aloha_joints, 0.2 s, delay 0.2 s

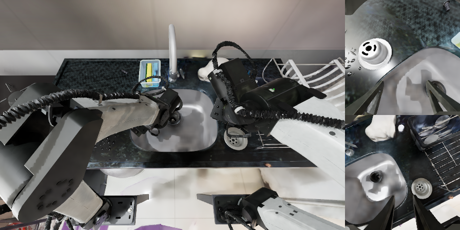R joints 26 73 58 -55 23 47, 274 -171 155, 45 -22 -87, -43 -90 1, 37. L joints -34 107 57 -37 -40 -86, 321 142 30, 41 51 -76, 80 -61 2, 86. Camera 56 10 559, 46 -1 -89, -1 -100 1
[-0.598, 1.868, 0.999, -0.638, -0.705, -1.505, 0.91, 0.448, 1.280, 1.007, -0.957, 0.399, 0.820, 0.39]

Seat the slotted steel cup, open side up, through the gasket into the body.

[-0.319, 1.779, 1.057, -0.923, -0.688, -1.706, 0.92, 0.448, 1.280, 1.007, -0.957, 0.399, 0.820, 0.40]
